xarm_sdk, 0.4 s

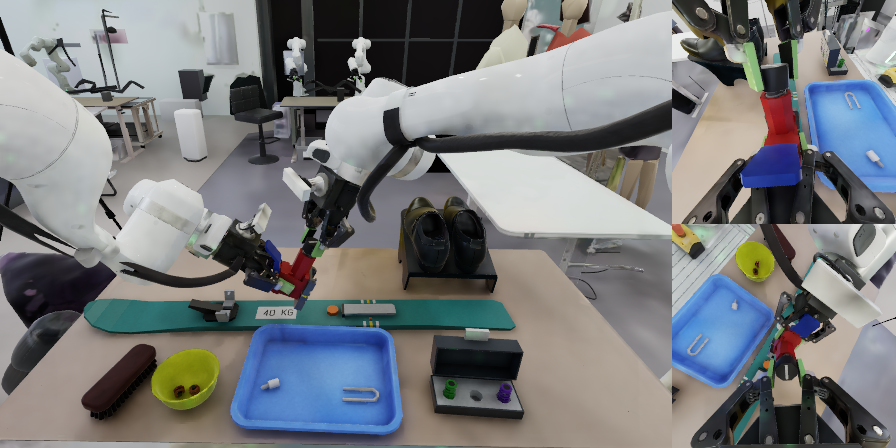R 549 56 195, -2 43 -90, 79 56 25, 34. L 547 108 107, 4 -81 -59, -100 -5 0, 45. Camera -99 1 590, 88 1 -47, 1 -100 0
right.set_servo_cartesian([548.6, 56.1, 195.1, 164.8, -20.7, 130.7])
right.set_gripper_position(350)
left.set_servo_cartesian([547.2, 107.8, 107.4, -179.8, -53.9, -87.6])
left.set_gripper_position(471)

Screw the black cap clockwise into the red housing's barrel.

right.set_servo_cartesian([548.7, 56.5, 194.6, 183.7, -25.2, 83.9])
right.set_gripper_position(0)
left.set_servo_cartesian([547.6, 107.8, 107.6, -179.7, -53.9, -87.6])
left.set_gripper_position(52)
